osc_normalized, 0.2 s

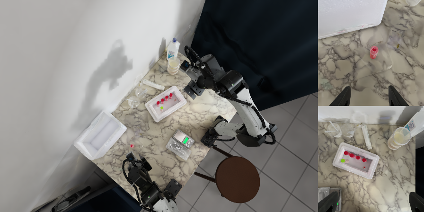R 273 -270 319, 50 0 -87, 3 -100 2, 94. L 258 171 109, 64 -21 -74, -30 -95 1, 50. Camera 214 39 1088, 13 -17 -98, -78 -62 0

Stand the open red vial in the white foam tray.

[0.000, 0.000, 0.000, 0.000, 0.000, 0.000, -1.00, 0.065, -0.061, -0.165, -0.013, -0.033, -0.035, -0.06]
